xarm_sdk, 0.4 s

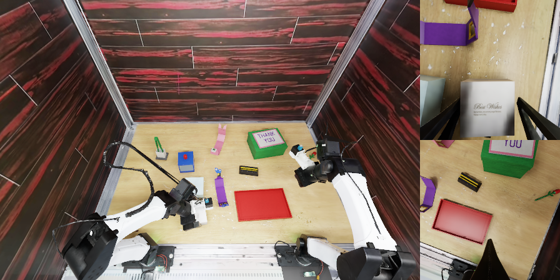R 253 -297 190, 39 17 -91, 37 -93 -1, 0. L 152 115 35, 6 -45 -89, -99 -16 1, 93. Camera -123 50 883, 64 1 -77, 0 -100 -1
right.set_servo_cartesian([252.8, -296.7, 190.3, -179.4, -24.9, 21.8])
right.set_gripper_position(0)
left.set_servo_cartesian([151.8, 115.2, 34.7, 179.1, -27.2, -80.1])
left.set_gripper_position(842)

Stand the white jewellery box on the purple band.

right.set_servo_cartesian([252.8, -296.7, 190.3, -179.3, -24.8, 21.7])
left.set_servo_cartesian([155.9, 112.5, 27.1, 179.7, -27.9, -80.4])
left.set_gripper_position(848)
